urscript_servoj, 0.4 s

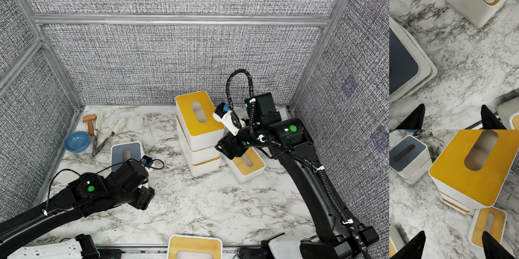R joints 21 76 92 -68 -16 -22, 284 -145 314, 46 47 -75, 74 -68 2, 72. L joints -53 61 54 -55 -13 -21, 183 123 171, 46 -24 -86, -47 -88 -1, 68. Camera -137 -43 881, 63 -1 -77, 0 -100 1
servoj([0.3746, 1.3291, 1.6135, -1.1841, -0.2821, -0.3779]) # right
rq_move(59) # right
servoj([-0.9250, 1.0576, 0.9465, -0.9535, -0.2245, -0.3747]) # left
rq_move(70) # left

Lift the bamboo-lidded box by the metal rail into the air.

servoj([0.3084, 1.2230, 1.4330, -1.2756, -0.4827, -0.6954]) # right
rq_move(75) # right
servoj([-1.1106, 0.9845, 0.8614, -0.9232, -0.1671, -0.2887]) # left
rq_move(68) # left
